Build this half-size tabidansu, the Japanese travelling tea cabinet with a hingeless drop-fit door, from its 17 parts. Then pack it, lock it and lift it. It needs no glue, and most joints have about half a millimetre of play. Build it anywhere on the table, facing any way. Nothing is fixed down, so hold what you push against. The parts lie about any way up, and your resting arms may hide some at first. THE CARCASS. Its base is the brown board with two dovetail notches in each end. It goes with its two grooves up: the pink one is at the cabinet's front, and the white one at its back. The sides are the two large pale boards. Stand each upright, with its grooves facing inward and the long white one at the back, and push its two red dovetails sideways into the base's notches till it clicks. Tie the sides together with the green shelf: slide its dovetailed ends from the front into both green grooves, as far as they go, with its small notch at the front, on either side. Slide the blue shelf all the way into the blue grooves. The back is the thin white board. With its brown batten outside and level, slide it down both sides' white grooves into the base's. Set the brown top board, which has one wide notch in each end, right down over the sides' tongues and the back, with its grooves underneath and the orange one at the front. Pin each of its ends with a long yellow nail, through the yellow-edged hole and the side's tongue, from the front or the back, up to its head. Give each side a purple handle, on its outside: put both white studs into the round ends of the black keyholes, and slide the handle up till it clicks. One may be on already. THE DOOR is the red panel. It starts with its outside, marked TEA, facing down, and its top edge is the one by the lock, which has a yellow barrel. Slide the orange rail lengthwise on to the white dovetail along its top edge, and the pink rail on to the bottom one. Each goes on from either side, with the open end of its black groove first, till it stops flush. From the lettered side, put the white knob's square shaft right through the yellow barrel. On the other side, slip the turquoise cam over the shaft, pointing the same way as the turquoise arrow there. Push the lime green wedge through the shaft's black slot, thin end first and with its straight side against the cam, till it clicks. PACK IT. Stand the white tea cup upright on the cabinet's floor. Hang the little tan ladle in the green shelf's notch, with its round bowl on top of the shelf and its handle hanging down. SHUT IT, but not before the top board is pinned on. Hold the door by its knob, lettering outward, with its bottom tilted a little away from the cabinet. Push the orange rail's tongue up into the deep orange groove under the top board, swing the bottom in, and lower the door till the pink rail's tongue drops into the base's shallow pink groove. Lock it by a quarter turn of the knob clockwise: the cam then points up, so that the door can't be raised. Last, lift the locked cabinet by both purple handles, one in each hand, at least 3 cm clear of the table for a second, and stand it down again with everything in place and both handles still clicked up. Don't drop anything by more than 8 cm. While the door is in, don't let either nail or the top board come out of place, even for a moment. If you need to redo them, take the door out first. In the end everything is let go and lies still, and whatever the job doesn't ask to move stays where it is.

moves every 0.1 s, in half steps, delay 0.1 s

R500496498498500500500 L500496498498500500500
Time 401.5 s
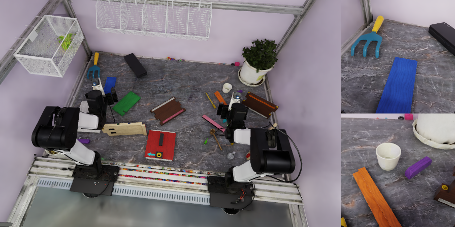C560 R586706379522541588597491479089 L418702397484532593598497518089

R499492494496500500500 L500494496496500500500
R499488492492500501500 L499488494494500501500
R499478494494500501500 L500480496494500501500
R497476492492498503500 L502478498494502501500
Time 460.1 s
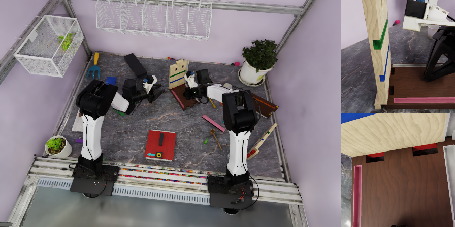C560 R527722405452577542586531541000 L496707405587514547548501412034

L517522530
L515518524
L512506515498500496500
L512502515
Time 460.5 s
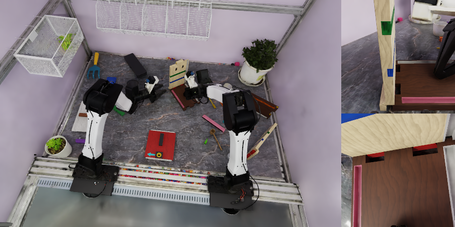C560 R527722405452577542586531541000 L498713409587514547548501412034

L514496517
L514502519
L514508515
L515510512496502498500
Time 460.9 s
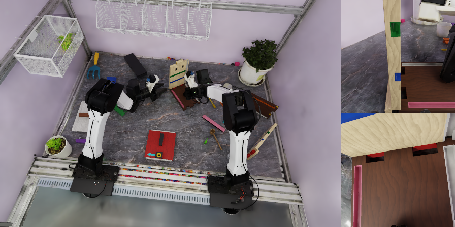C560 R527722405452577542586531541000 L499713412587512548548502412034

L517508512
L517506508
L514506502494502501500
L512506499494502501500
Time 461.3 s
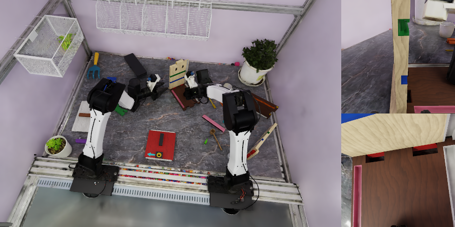C560 R527722405452577542586531541000 L500714414587512548548502412034

L510506499494502501500
L508504499494502501500
L508506499494502501500
L508506497494502501500
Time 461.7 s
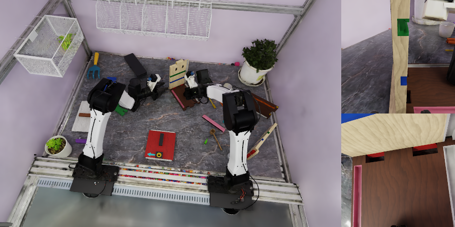C560 R527722405452577542586531541000 L500714414587512548548502412034

L506504497
L502502498
hold
hold
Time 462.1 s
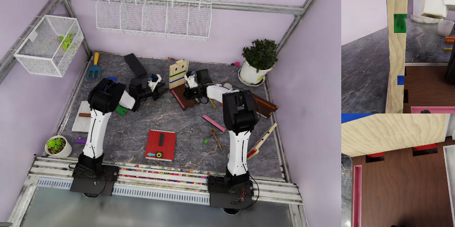C560 R527722405452577542586531541000 L501715414587514547547500412034

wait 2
L506498503
L511498509
L517498512
L521504512
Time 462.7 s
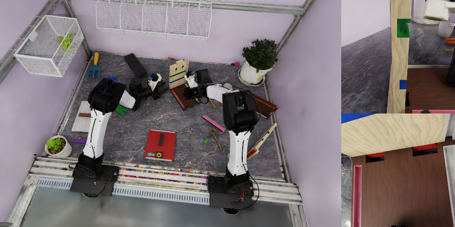C560 R527722405452577542586531541000 L502714415587513547547500412034

L521508510
L519512510
L517512512
L519510512
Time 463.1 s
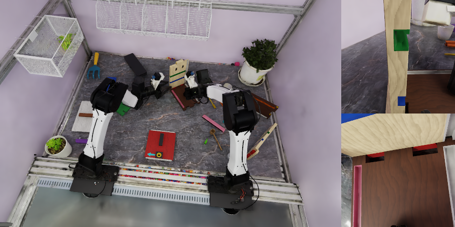C560 R527722405452577542586531541000 L505714416588512546546500411034

L517510512
L517510510
L513510509
L513510509
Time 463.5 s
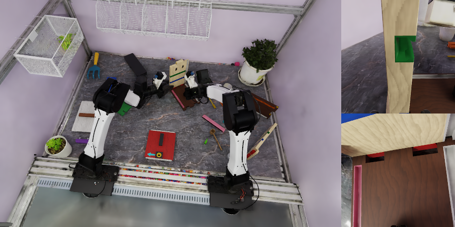C560 R527722405452577542586531541000 L508715418588512546546500411034

L513508511
L513508511
L509508507
L504508502
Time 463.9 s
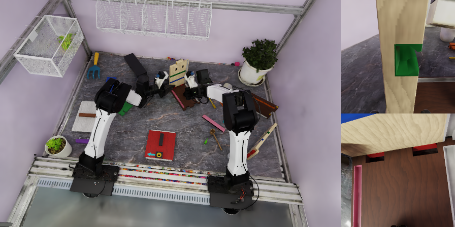C560 R527722405452577542586531541000 L510715419588513546546500411034

L500508500
L500506500
L500506500
L500506500
L500506500
L500506500
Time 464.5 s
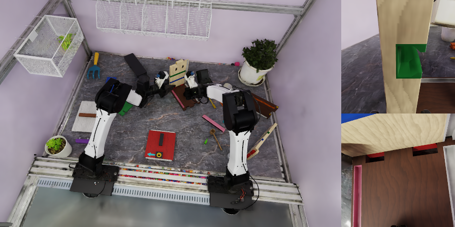C560 R527722405452577542586531541000 L511715420588513546547500412034

L500506500
hold
hold
hold
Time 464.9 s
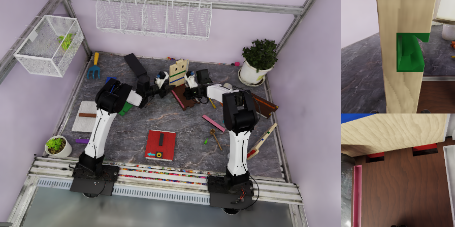C560 R527722405452577542586531541000 L511716420587513547547500412034

L500498500500500498466
L500498500500500498466
L500498500500500498487
L500498500500500500489
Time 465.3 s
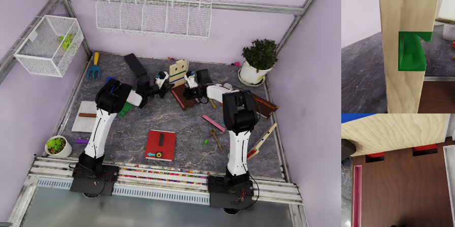C560 R527722405452577542586531541000 L511716420587513547547499412012

L500498500500500500489
L500498500500500500489
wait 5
R502506498 L507498489500504498490
R502512496496500498500 L514498478500510498490
R503514494 L521498471500514498490
R503518494 L524498465500518498490
R503520492 L528498461500520498490
R501520492 L526498461500520498490
R503522490494500497500 L530498458498522498490
R505524489492500497500 L533498454498524498490
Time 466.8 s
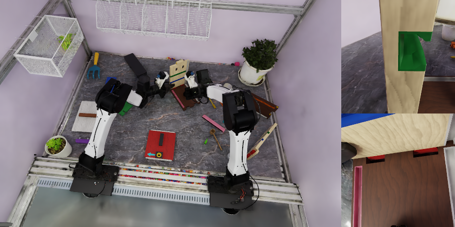C560 R527722405452577542586531541000 L511716419588513546547499412012

R505526489492500497500 L535498450498526498490
R505528489492500497500 L538498443498528496490
R505528487492500497500 L540498443498528496490
R507528489491502495500 L538498445498528496490
R507528489491502495500 L538498445498528496490
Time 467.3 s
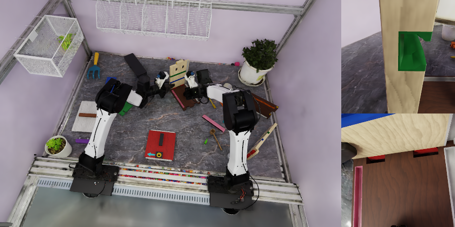C560 R527722405451576542585532541000 L511716419588513546547499412012

R507528489491502495500 L538498445498528496490
R509528489491502495500 L538498445498528496490
R509528489491502495500 L538498445498528496490
R507528489491502495500 L538498445498528496490
R507528489491502495500 L534498448498526498490
R507528487491502495500 L524498461498522498490
R507528487491502495500 L522498461498520498490
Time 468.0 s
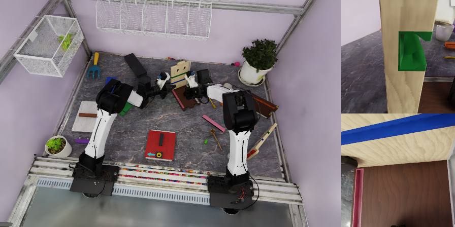C560 R527722406451576543585532541000 L513716418589513544544499410012

R507528487491500495500 L522498461498520498490
R505522489493500495500 L517498470498516498490
R505518491494500497500 L513498476498514498490
R503514494 L512498483500510498490
R503510494496500498500 L509498487500508498490
R502508496 L505498493500506500490
R502504498498500498500 L504498498500504500490
R502500500500500500500 L500498504500500500490
R502502500
R500502498
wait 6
L498496502
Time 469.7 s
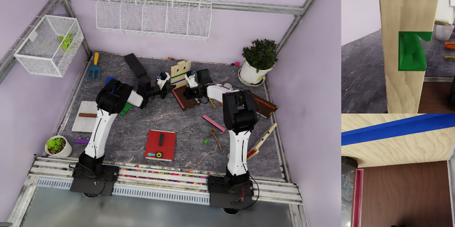C560 R527722406451576542585532541000 L513716418589513544544499410012

L496496500
L496496500
L496496500
L496496500
L496496500
L496496500
L496496500
L496496500
L496496500
L496496500
L496496500
L496496500
L496496500
L496496500
L496496500
L498498500
L498498500
L498498500
L498496500
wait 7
L500498504
L503498508
L503498508
L503498508
L503498508
L503498508
L503498508
L503498508
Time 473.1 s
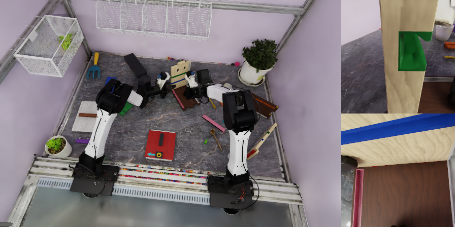C560 R527722406451576542585532541000 L513716418589514543544498410012

L503498506
L503498506
L501498506
L500498504
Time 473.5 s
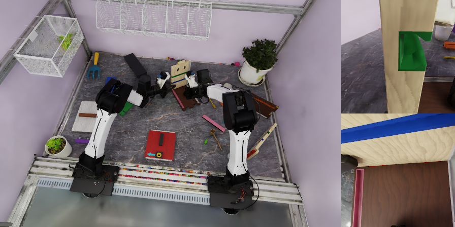C560 R527722406451576543585532541000 L513716418589514542543498410012

L500498504
L500498504
L500498504
L500498504
L500498504
L500498504
L500498504
L500498504
L500498504
hold
hold
L500498504
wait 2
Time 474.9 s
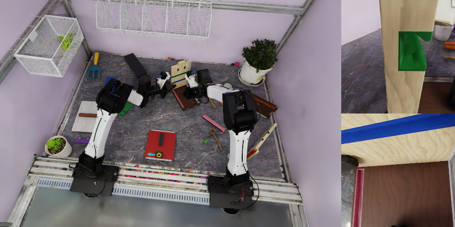C560 R527722406451576543586532541000 L513716418590514542543498410012

R500502496 L498498502
R500502496 L494498501
R500502496 L492498497500500500490
R500502496 L492498497
R500502496 L492498497
R500502496 L492498497
R500502496 L492498499
L492498497
L492498497
R500502496 L492500499
R500502496 L494498499
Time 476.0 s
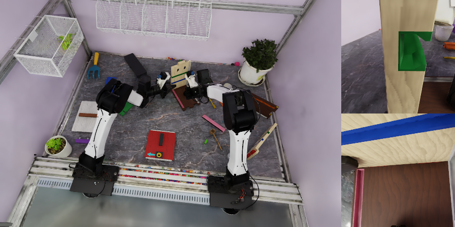C560 R527722406451576543585532541000 L513716418589513543543499410012

R502502496 L496500498
hold
hold
hold
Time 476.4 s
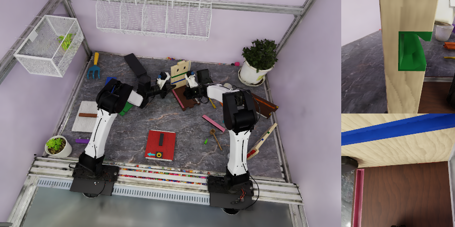C560 R527722406451576543585532541000 L513716418589513543544499410012

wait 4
R502502496 L500500498498502500530
L502500498498502500530
L500500498498502500524
L498508504
L497514506
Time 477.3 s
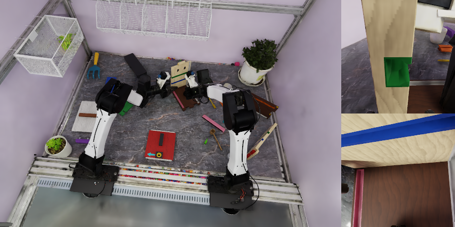C560 R527722406451576543585532541000 L513714417591512540541499409041

L497516506496494502500
R502502496 L497514506496496502500
L497514506496496502500
L497514506
L497512506
L498510504
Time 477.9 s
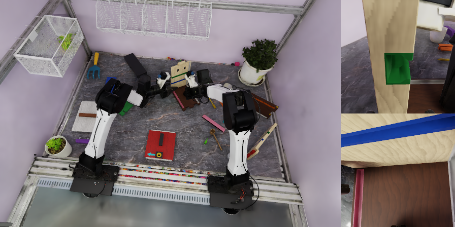C560 R527722406451576543585532541000 L513715417591513540541498409041

R502502498 L498508504
L498506502
R502502496 L500506502
L500506502
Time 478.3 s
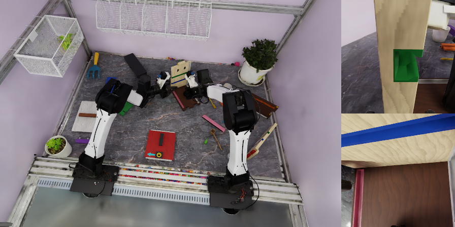C560 R527722406451576543585532541000 L513715417590513541542498409041

R502502496 L500506502
L500506500
L500508500
R502502496 L498506500
L500502500
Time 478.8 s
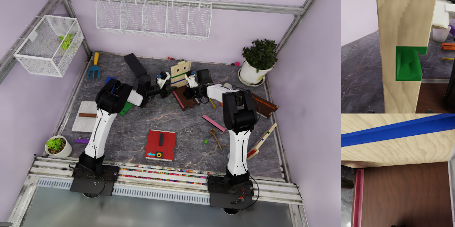C560 R527722406451576543585532541000 L513716417590513541542498409041

R502502496
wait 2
R503494494 L493494495502500500500
R503488492496500498500 L487492491504502498500
R507482487494500497500 L480488486
R508476483494500497500 L476484481506504497500
R514466484494504497500 L473486477502504500500
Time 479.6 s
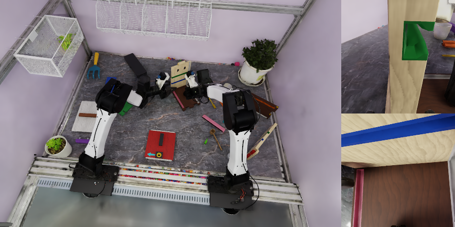C560 R527722406451576542585532541000 L511717417590514542543497410041

R521458486496508496500 L473482477502504500500
R543448473495516494500 L460470486496496500500
R562440461495524492500 L445458496494488503500
R579436447495530492500 L447440508492486505500
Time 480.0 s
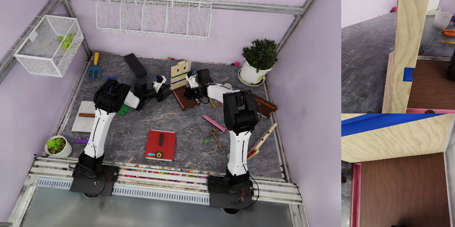C560 R529722403454579541587532537000 L506721414589519542544493411041

R585432448497532492500 L455432515492484505500
R574430457501530494500 L467434514494486505500
R568426464506528495534 L474440505496488502500
R564420465508526495534 L478448500496490502500
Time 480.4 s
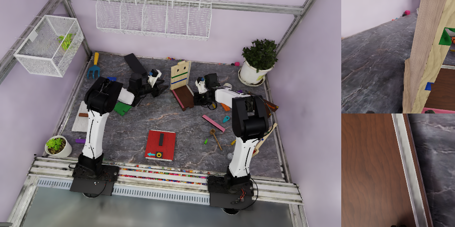C560 R542722392466586538594529520006 L500713417585521548551492414041

R568416464509526495522 L478446500496492502500
R550426478510520497500 L482454500498494500500
R548426480512520497500 L488462497
R550424476512520497500 L491474495
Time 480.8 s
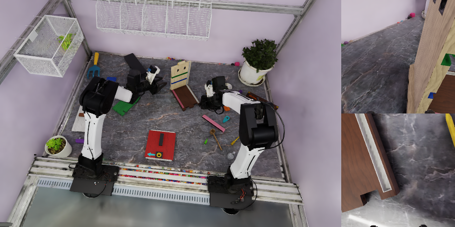C560 R552719384475589538597524507033 L497708418583523551554492416041

R560422463512524497500 L495482494
R570418462511526495500 L495478494
R570420462511526495500 L495478494
R568426460511526495500 L495478494
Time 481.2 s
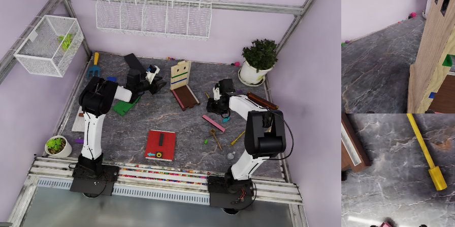C560 R561715376482591538598521495033 L497708418583524551554491416041

R568430456509526493500 L498480498
R569432454509524493500 L498490500
R566432456509524493500
R567434454509522491500 L498504500
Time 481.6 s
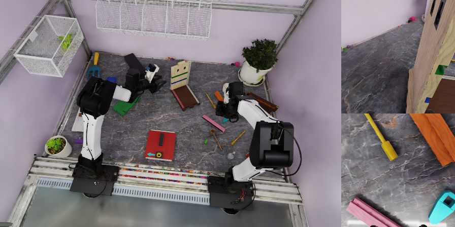C560 R572711368491593537597516481033 L497704418583522552554492416041

R567436452509522489500 L500504498
R565438454509520489500
R567438452507520489500
R569438450507520489500
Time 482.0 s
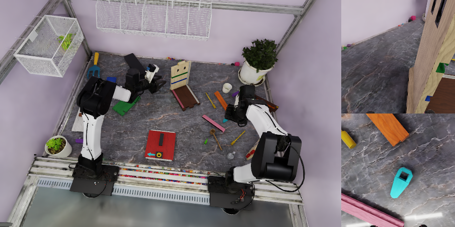C560 R583708359500594534594511468033 L497705418583523552555491417041

R567440450507518489500
R567440450507518487500
R565442448507518487500
R563444451507516487500
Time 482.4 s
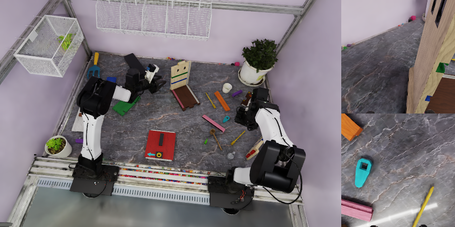C560 R594704350508595530589506455033 L497705418583523552555491417041

R565442452506518485500
R567440452508518485500
R566440456508518485500
R563436467512518485500
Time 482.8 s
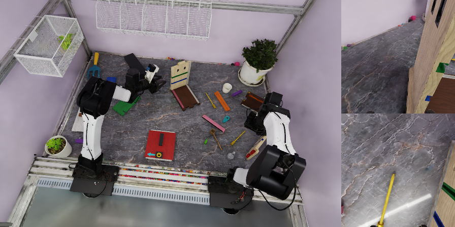C560 R605702341515596523583501444033 L497705418583523552555491417041

R554434478514514484500
R547434489516512484500
R542434493518510484500
R532438498519506486500
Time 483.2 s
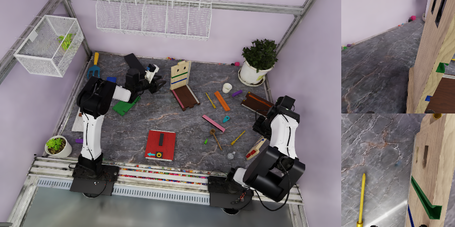C560 R612700335519596519576498435033 L497705418583523552555491417041

R530438503519504486500
R527440505521504486500
R527440507521504486500
R525442507521504486500
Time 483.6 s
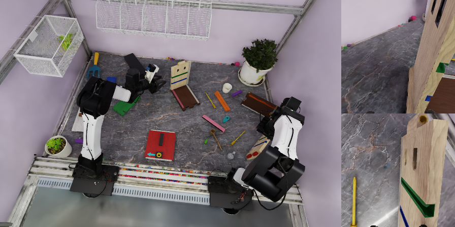C560 R616699333520596518573498432033 L497705418583523552555491417041

R525440509521504486500
R527438509521504486500
R521440512521502486500
R516444514521500486500
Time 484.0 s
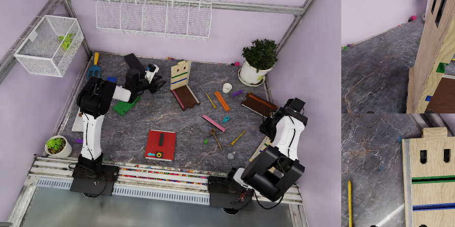C560 R618698332522596519570498429033 L497705418583523552555491417041

R510448515519498486500
R510448515519498486500
R510448515519498486500
R510448515519498486500
R510452515517498488500
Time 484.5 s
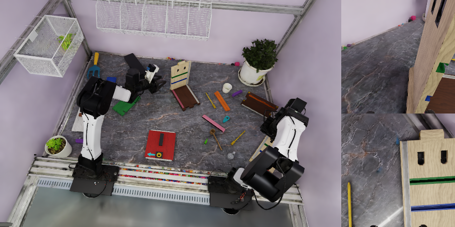C560 R619696332523595520570498428033 L497705418583523552555491417041

R507464511513498490500
R505484508508498495500
R500496504
hold
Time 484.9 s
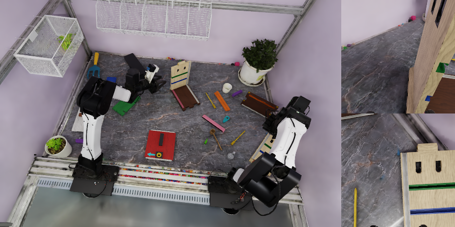C560 R620691333528592526570499429033 L497705418583523552555491417041

hold
hold
hold
hold
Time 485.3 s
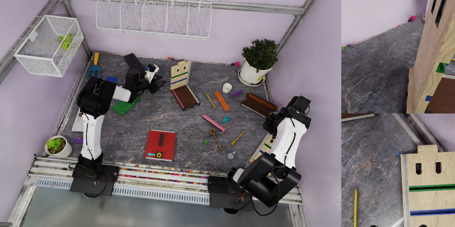C560 R620691334528592526570499429033 L497705418583523552555491417041

hold
R488516479496496504510
R475528459493492509510
R461542438489490513505
R452550429486486516500
R448550431484486516500
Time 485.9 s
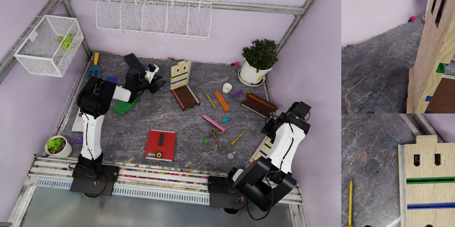C560 R618694328526593526572500430043 L497705418583522552555491417041

R448552429484486518500
R450550427484488518500
R452550429486490516500
R460536452489490513500
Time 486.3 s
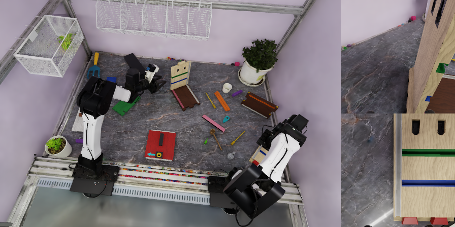C560 R612700318520595522574500433043 L497705418583522552555491417041

R467532459491492511500
R473528461491496511500
R473532457491498511500
R472528463491498511500
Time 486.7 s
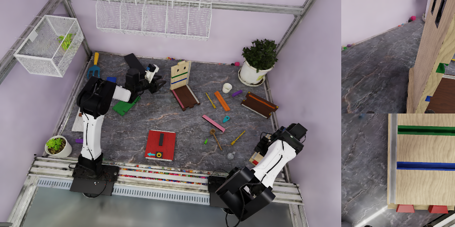C560 R609704312518596520575500434043 L497705418583522552555491417041

R475524471491498509500
R477522474493498509500
R479520474493500509500
R481520474493502509500
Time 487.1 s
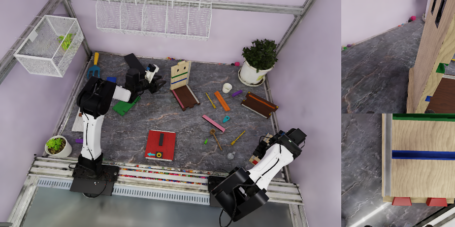C560 R608706308518597519575499434043 L497705418583522552555491417041

R481520474493502509500
R481522474493504509500
R481520478493502509500
R482516484493500509500
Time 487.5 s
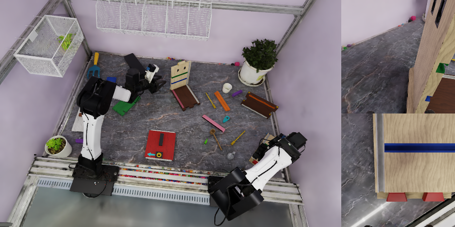C560 R608707305518597518574499432043 L497705418583522552555491417041

R483514488495500509500
R483512488495500509500
R483512490495500509500
R483512490495500509500
